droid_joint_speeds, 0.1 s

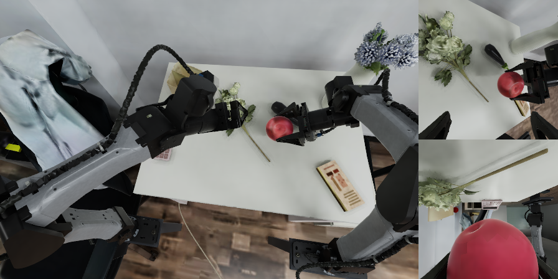R joints 4 113 84 -63 -60 90, 351 -140 141, -8 86 -50, -100 -7 3, 78. L joints -41 87 74 -28 4 -49, 328 13 232, 53 -55 -65, -8 -80 60, 92. Camera 52 -2 716, 38 12 -92, 13 -99 -7

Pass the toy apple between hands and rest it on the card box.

[-0.85, -0.44, -0.52, -0.21, 0.17, -0.04, 0.22, -0.01, 0.00, 0.00, 0.01, -0.01, 0.00, 0.00]
